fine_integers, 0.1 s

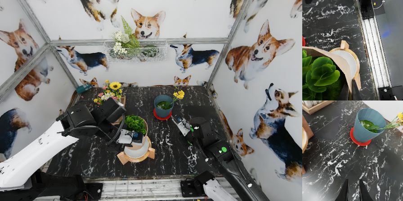R 227 -205 205, 66 29 -70, 59 -77 23, 16. L 133 33 281, -5 -50 -87, -98 21 -6, 4. Camera -60 -50 794, 64 -1 -77, -2 -100 0
22699,-20465,20518,-26605,-10460,-12111,1648,13288,3311,28053,16973,-21323,5220,449

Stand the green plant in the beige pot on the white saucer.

22699,-20465,20518,-26627,-10472,-12095,5040,12940,3289,26159,16955,-21401,5128,0
